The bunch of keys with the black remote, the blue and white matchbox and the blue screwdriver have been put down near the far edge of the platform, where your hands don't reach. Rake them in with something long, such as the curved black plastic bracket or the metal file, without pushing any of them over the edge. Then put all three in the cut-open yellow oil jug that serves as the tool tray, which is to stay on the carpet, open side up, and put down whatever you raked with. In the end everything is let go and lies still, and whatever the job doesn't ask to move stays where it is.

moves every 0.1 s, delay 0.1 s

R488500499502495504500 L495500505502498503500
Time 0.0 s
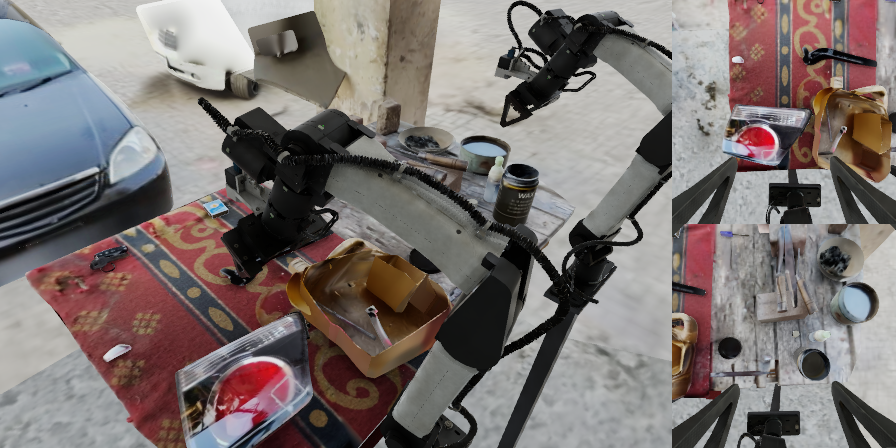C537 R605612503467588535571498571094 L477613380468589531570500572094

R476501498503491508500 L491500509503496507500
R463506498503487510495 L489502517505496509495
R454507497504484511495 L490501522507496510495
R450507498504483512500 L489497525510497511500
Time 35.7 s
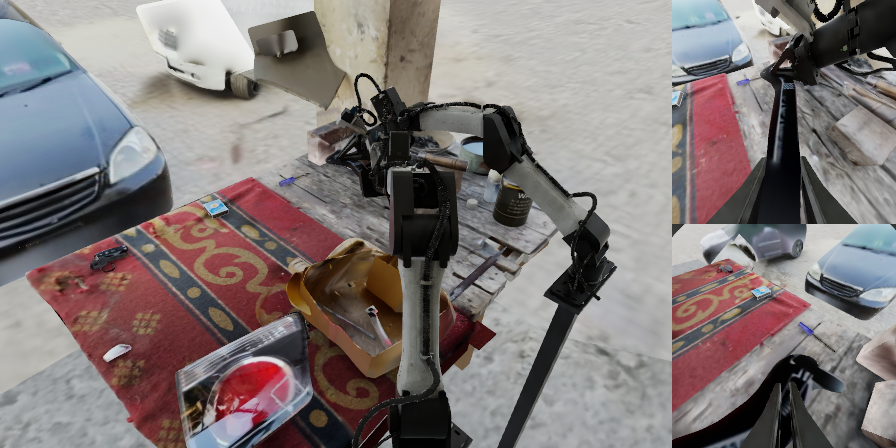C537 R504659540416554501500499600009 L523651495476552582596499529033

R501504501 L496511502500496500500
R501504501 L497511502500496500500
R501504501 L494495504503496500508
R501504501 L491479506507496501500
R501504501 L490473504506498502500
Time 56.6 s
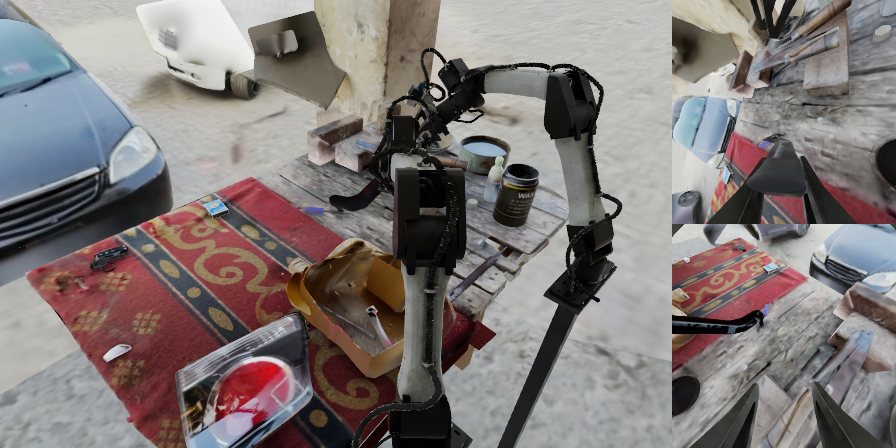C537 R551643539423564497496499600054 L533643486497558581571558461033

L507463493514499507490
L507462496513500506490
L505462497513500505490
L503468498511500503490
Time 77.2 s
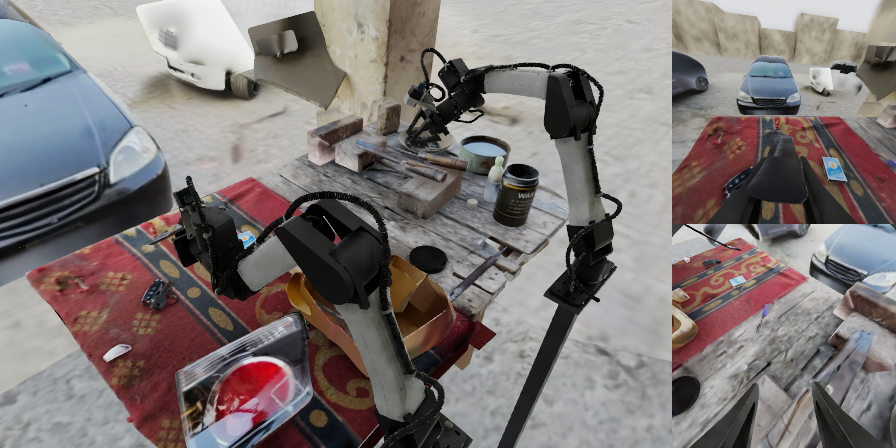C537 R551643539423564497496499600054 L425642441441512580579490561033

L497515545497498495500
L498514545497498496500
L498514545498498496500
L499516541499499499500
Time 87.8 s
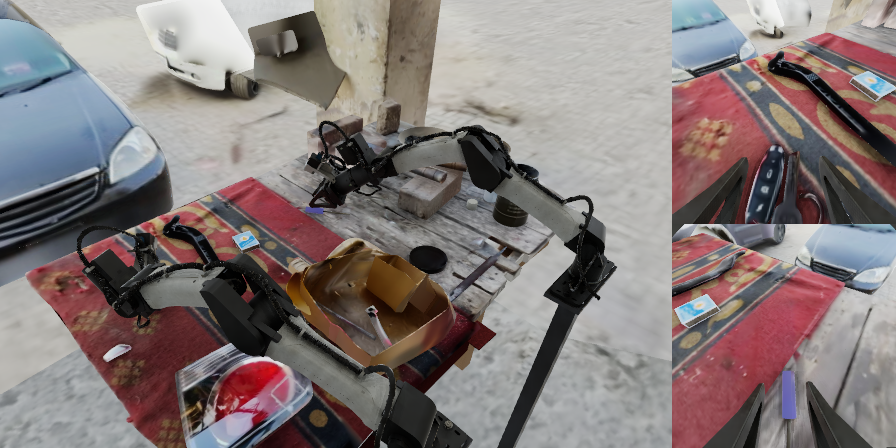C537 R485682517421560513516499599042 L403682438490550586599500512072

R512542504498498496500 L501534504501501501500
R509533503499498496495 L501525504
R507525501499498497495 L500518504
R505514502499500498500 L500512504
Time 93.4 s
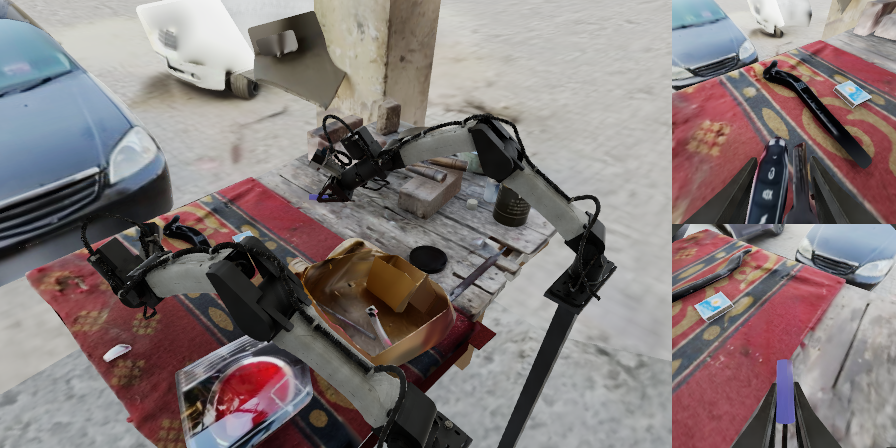C537 R490676512424563513516499599016 L408673437490551586599499513053

R499496500 L498496503
R499496500 L498496503
R500481498501502502500 L498496503
R501466496502506505500 L498496503
R502453495502509507500 L498496503
R503452496503508507500 L498496503
R505448489503511507500 L498496503
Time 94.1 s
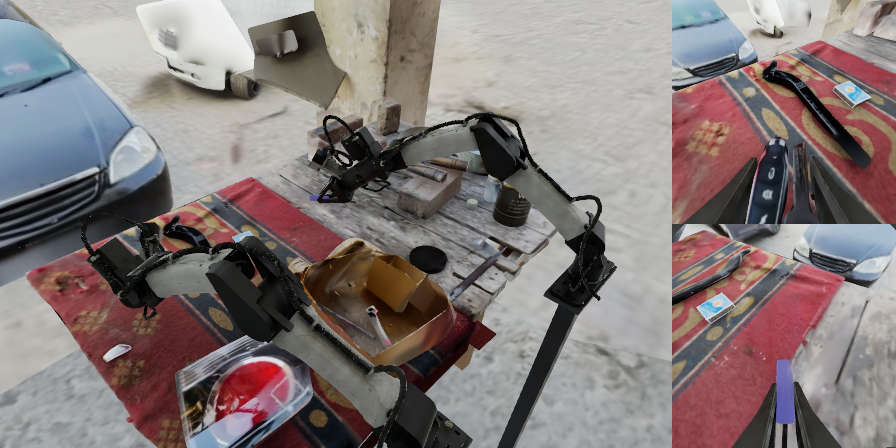C537 R490672509424563516520500598016 L408673437490550586599498513053

R510452481501514506500 L497495503
R514462476500515504500 L497495503
R516466471499515502500 L497494503
R520469472499516500500 L497494502
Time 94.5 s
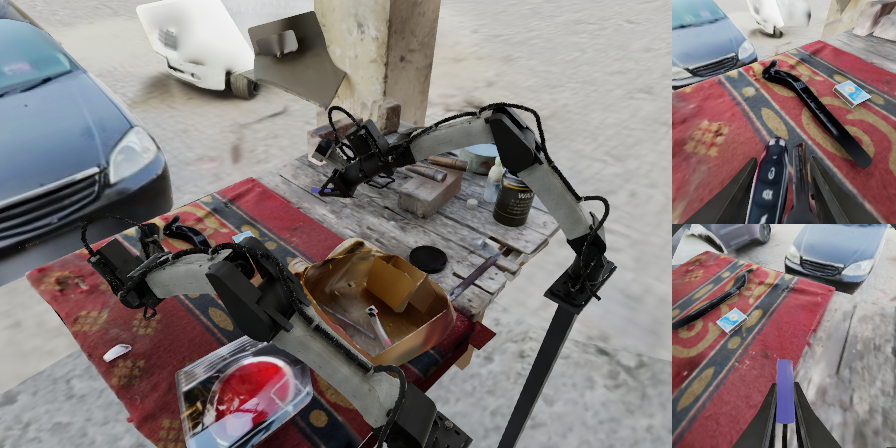C537 R492663500424561522529501596016 L408674437490550586599498512053

R525472473498518499500 L498494502
R522477484499515498500 L498494502
R523480483499515498500 L498494503
R525482480498516497500 L498494502
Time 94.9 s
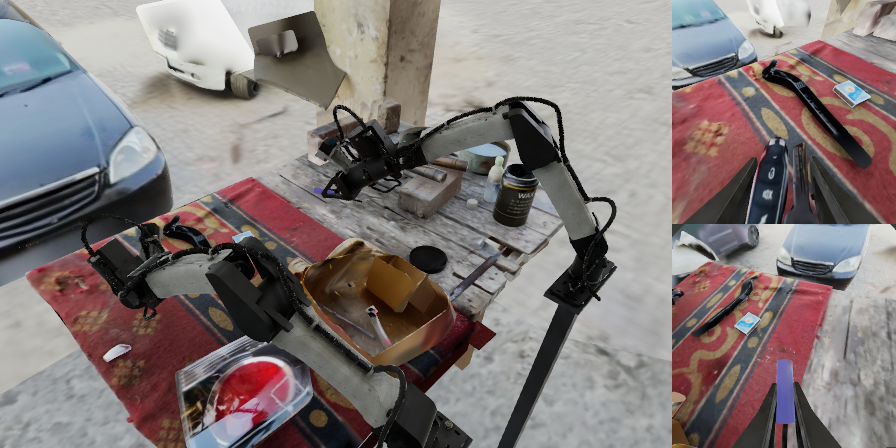C537 R494656490426560529539503592016 L408674437490550586599498512053

R529484475498518496500 L498494502
R527478468498517498500 L497494502
R526474467499518500500 L498494503
R526473471499519501500 L498494503
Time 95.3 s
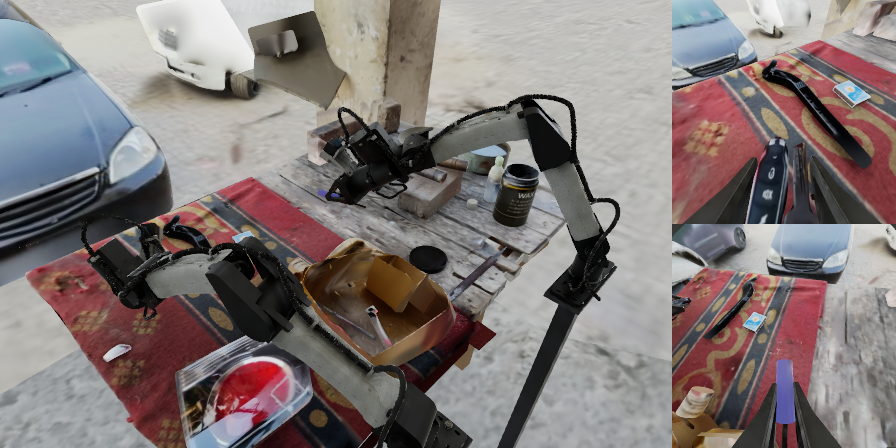C537 R498651477429561536549506587016 L408674437490550586599498512053

R524480486500516500500 L498494503
R525496488500516496500 L497494502
R526509486500517494500 L497494502
R527517479501518492500 L497494502
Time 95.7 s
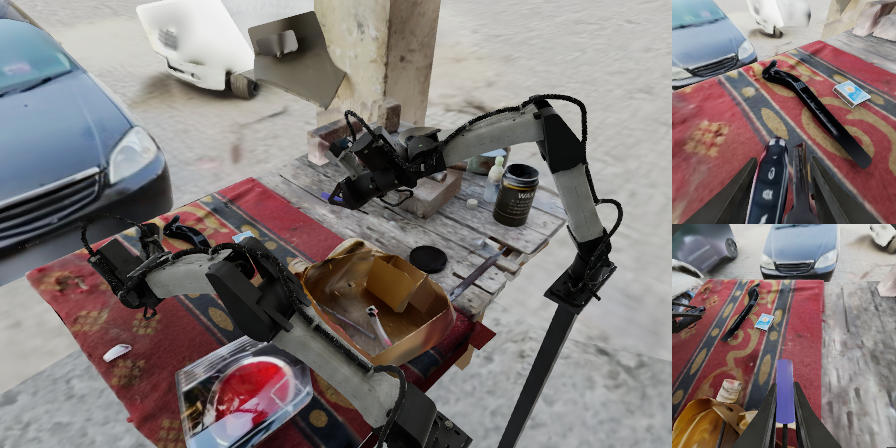C537 R501648468433560543559509580016 L408674437490550586599498512053

R524515481501515492500 L498495502
R525516478502515492500 L498495502
R526517480502517493500 L498495502
R527518478503519493500 L498495502
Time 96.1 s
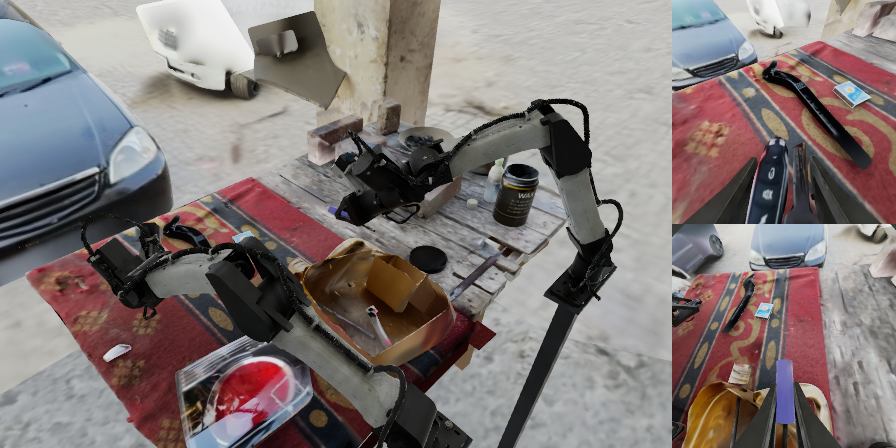C537 R505651456438563547566509574016 L408673437490550586599498512053

R522516485503516493500 L498495502
R523517483504516492500 L498495502
R526517483505517492500 L498496501
R528517478506518492500 L498497501
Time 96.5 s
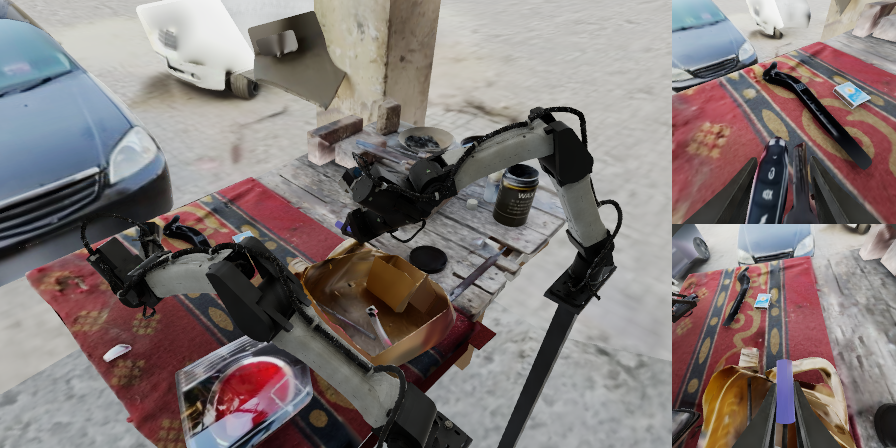C537 R508653445444564552574511566016 L408673437490550586599499512053

R526515485506515492500
R524516483506513492500
R521517484507512493500
R518516483507512493500
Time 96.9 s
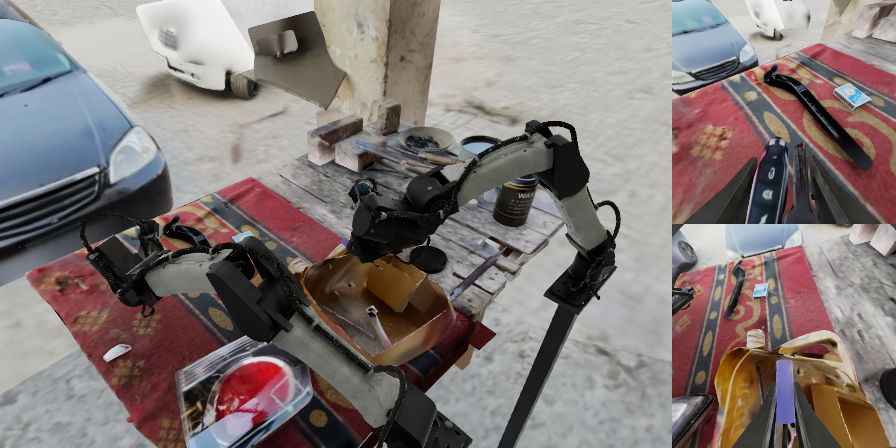C537 R510656433449566555580513559016 L408672437490549586599500512053

R516524485508510492500
R514531489508508491500
R511540504508505489500
R507546517507503488500
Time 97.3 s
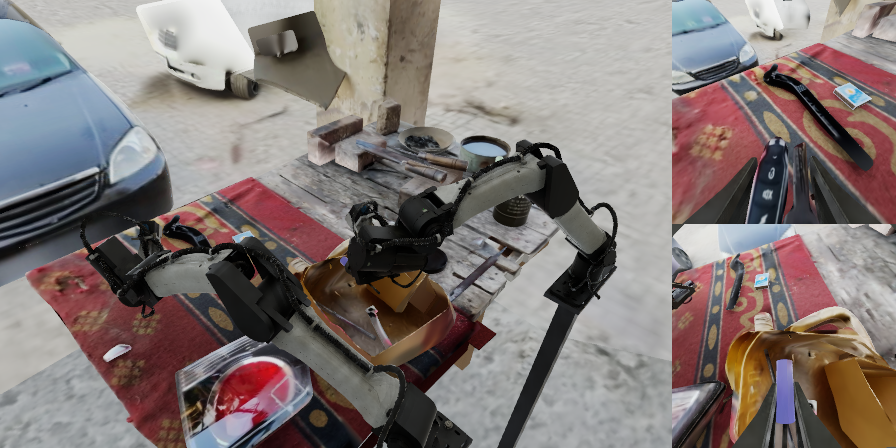C537 R509661424451566556582514555016 L408672437490549586599500512053

R504547522505501488500
R504552526505501487500
R504558527506501486500
R506557525507501485500
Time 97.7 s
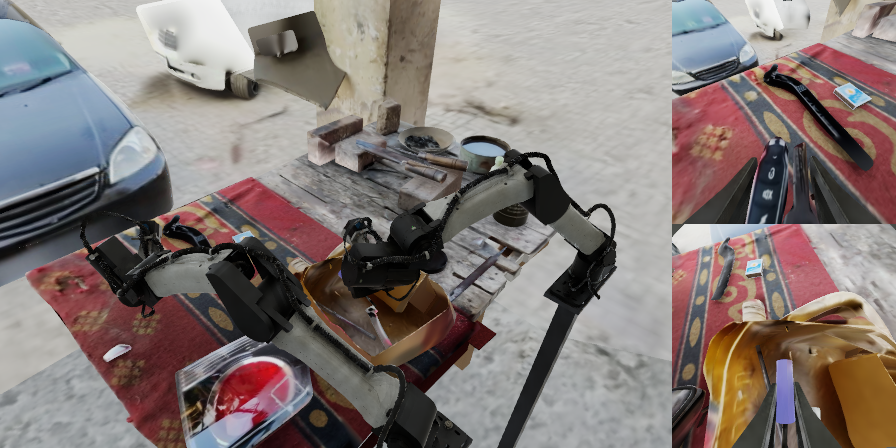C537 R508671426454568557583511554016 L408672437490549586599500512053

R509552522507500485500
R510537519506500488500 L503486501500497502500
R509524517506500490500 L505471502500494505500
R509518516506501491500 L507459502500491507500
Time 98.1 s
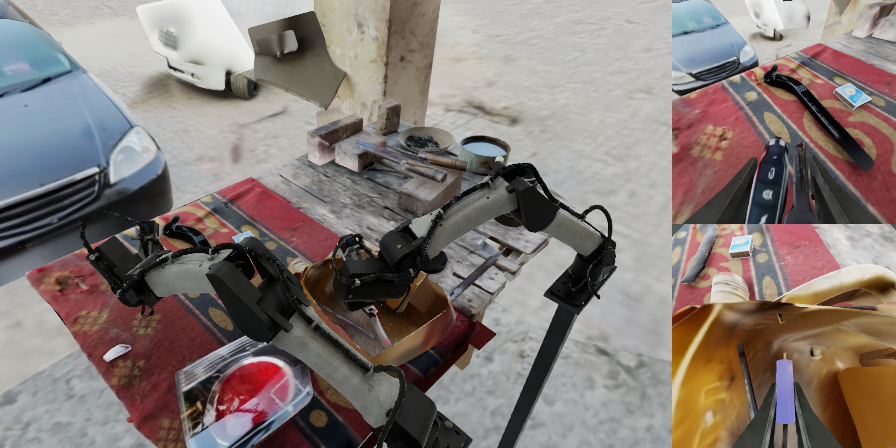C537 R507682428458570557584506554016 L408673437489549586599500512053

R511515515507501491500 L519449500500489506500
R512512514508501492500 L526438498501487507500
R512508514508502493500 L527441496501487506500
R512508514508502493514 L528448494501487505500
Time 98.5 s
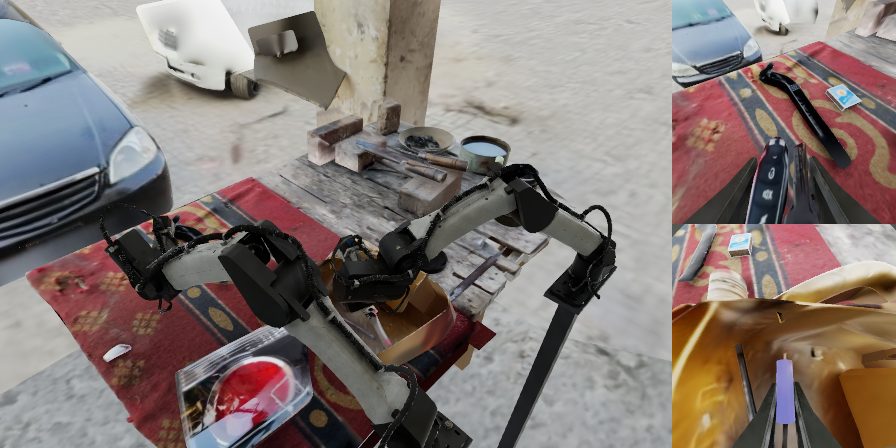C537 R507683429458570558584506554016 L416668437484552584598500518053

R512508514508502493514 L529459491500486503500
R512508514508502493510 L535468487498486500500
R512508514508502493500 L523472490499488501500
R512493513508501494500 L523468491500488502500
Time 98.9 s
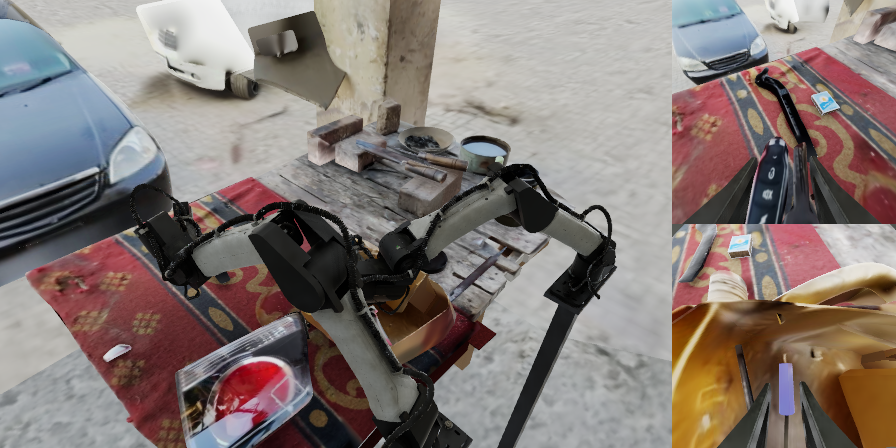C537 R507683429458569558584506554029 L429660435478555581596500526053

R512478513508501495500 L526468489500487503500
R512465512507501497500 L536470485499486501500
R513451512505500497500 L539467487500486502500
R513438512503500498500 L538467487500485503500
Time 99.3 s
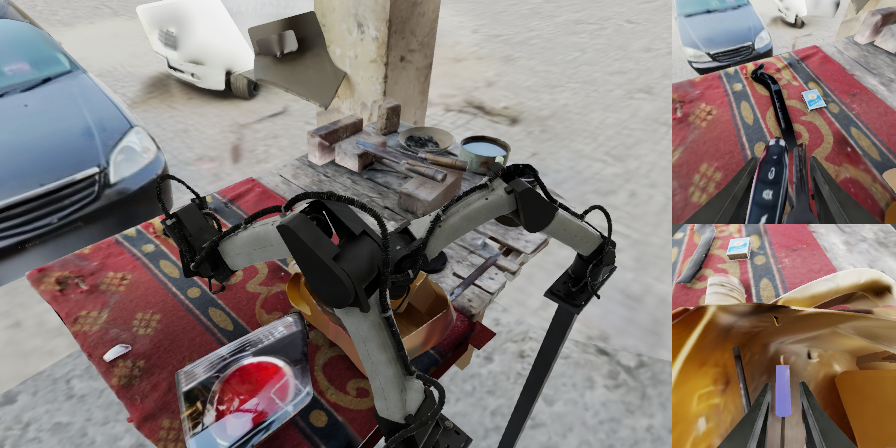C537 R508682430459569560584503554029 L440656433474557578594499533053

R512429512501499499500 L535471486500484503500
R511431511500498500500 L535480483499483501500
R512441512501497499500 L535487481498483500500
R513451513501496498500 L536492478497483499500
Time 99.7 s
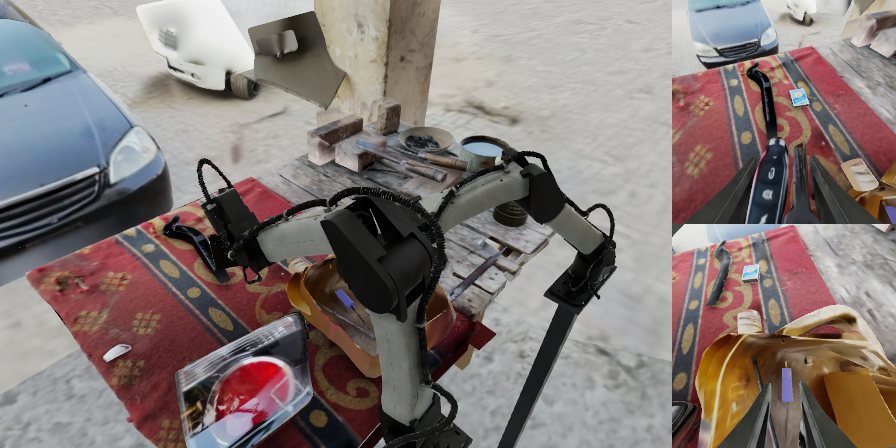C537 R508664430454567558583509555029 L454651431468559574591499541053

R512464512501497496500 L525493481497485499500
R518465516500494496500 L526494480497484500500
R524464521500492495500 L530497478497483500500
R528462524500490495500 L538501475496483499500
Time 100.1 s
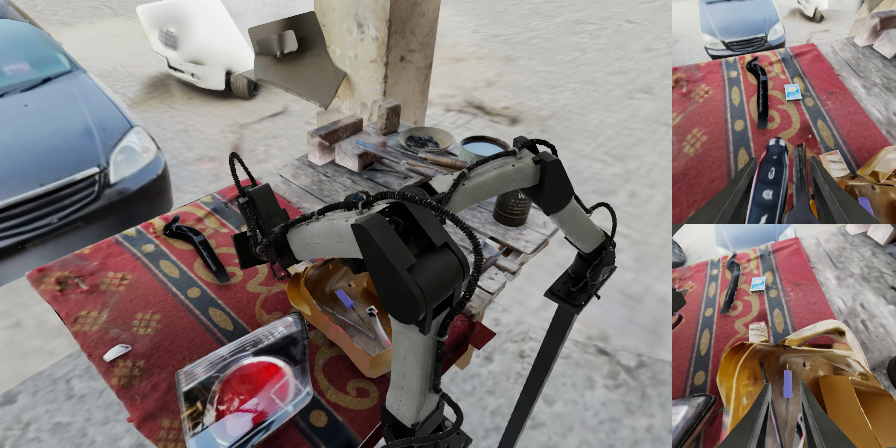C537 R511657432453569556581508558029 L464651430463562569588499548053

R528461527499488497500 L539501475497482500500
R531468528499487496500 L536502474497481500500
R534476528499485494500 L534507472497480500500
R535480527499485494500 L534508471497480500500
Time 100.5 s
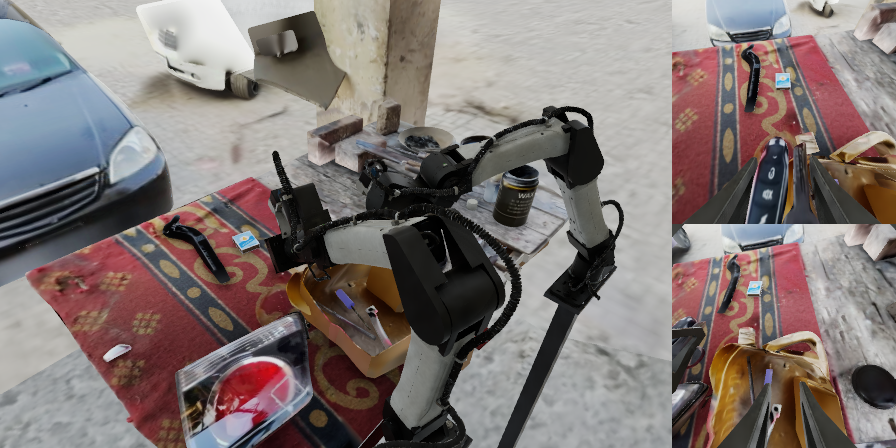C537 R520648441450571550575507566029 L480652428459564565584499554053

R535482526499484494500 L533508470497479501500
R537483525499484493500 L532508470497479501500
R526486517500487495500 L518505472498481502500
R526487517500487495500 L516509474497483502500
